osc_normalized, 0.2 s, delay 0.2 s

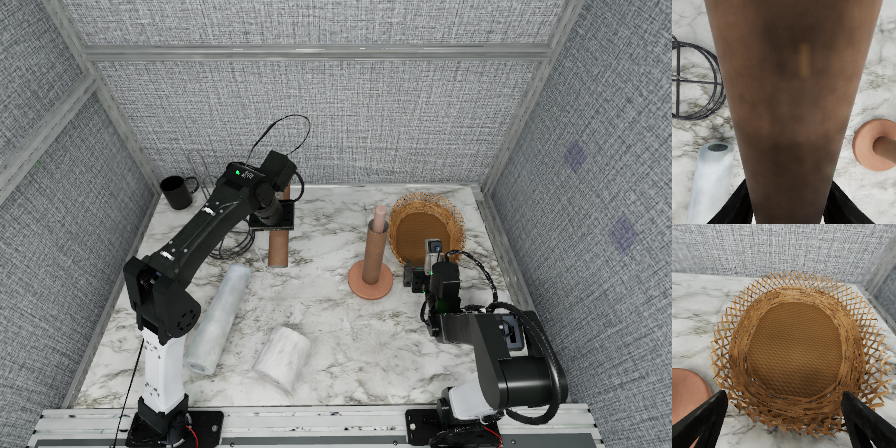R 378 -298 83, 91 -4 -41, -1 -100 6, 91. L 420 91 205, 37 -5 -93, -1 -100 5, 49. Camera -120 -50 882, 62 0 -78, -1 -100 0

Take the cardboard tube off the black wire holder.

[0.000, 0.000, 0.000, 0.000, 0.000, 0.000, -1.00, -0.043, -0.054, -0.136, 0.003, 0.126, 0.005, -0.01]
